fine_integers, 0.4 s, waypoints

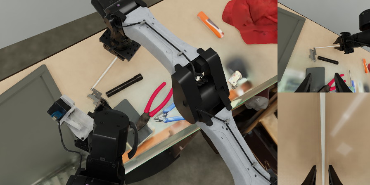R 541 -153 15, 16 8 -98, -88 -43 -18, 23. L 363 -12 167, 78 -20 -59, 15 -86 49, 40. Camera 153 1 775, 31 -18 -94, -51 -86 0
54121,-15291,1536,-25298,15840,-1449,2302,36331,-1205,16663,24441,5058,11418,4050

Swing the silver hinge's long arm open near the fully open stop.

54142,-15267,1041,-25378,15714,-1505,0,36332,-1212,16668,24443,5138,11441,4012
